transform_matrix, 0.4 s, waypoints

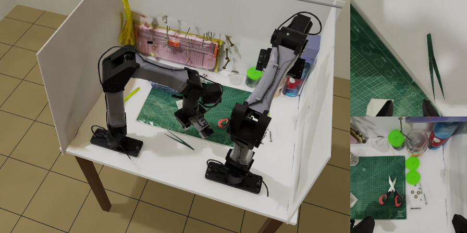R 270 -270 313, 48 1 -88, 0 -100 -1, 92. L 130 -20 65, 0 1 -100, -84 55 0, 37. Camera -547 -192 1083, 56 19 -81, 32 -95 0
right matrix: 0.880 0.005 0.475 0.270 -0.002 -1.000 0.014 -0.270 0.475 -0.014 -0.880 0.313; gripper: 0.092
left matrix: -0.545 -0.838 0.004 0.130 -0.838 0.545 0.007 -0.020 -0.007 0.001 -1.000 0.065; gripper: 0.037

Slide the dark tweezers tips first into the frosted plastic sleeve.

left matrix: -0.332 -0.943 0.004 0.082 -0.943 0.332 0.000 -0.028 -0.001 -0.003 -1.000 0.060; gripper: 0.036
